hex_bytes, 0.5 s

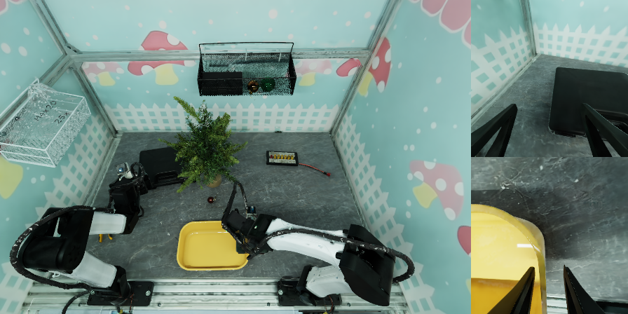R 48 824 266, -7 98 20, 100 7 0, 38. L -411 762 511, -33 27 90, 94 0 34, 91. Camera 873, 0 78 63, 100 0 0

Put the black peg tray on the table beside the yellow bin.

96B8134E47FA7F871B840800800800800800800000
